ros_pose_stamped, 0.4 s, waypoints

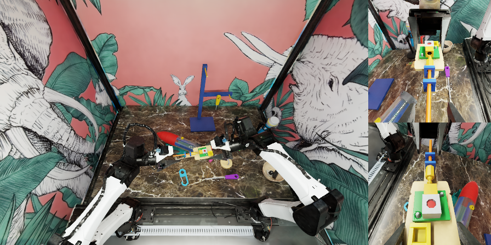R 214 -62 273, -4 88 -48, 97 15 21, 56. L 186 86 279, 20 -95 -24, -97 -15 -19, 35. Camera -106 52 886, 62 0 -78, 0 -100 0
right_pose: {position: {x: 0.2137, y: -0.0619, z: 0.2730}, orientation: {x: -0.518, y: -0.688, z: -0.393, w: 0.323}}
right_gripper: {position: 0.0563}
left_pose: {position: {x: 0.1856, y: 0.0862, z: 0.2789}, orientation: {x: 0.560, y: -0.555, z: 0.513, w: 0.339}}
left_gripper: {position: 0.0354}

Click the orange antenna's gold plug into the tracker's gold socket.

right_pose: {position: {x: 0.2141, y: -0.0619, z: 0.2725}, orientation: {x: -0.516, y: -0.686, z: -0.394, w: 0.328}}
right_gripper: {position: 0.0145}
left_pose: {position: {x: 0.1862, y: 0.0872, z: 0.2858}, orientation: {x: 0.557, y: -0.556, z: 0.520, w: 0.332}}
left_gripper: {position: 0.0362}
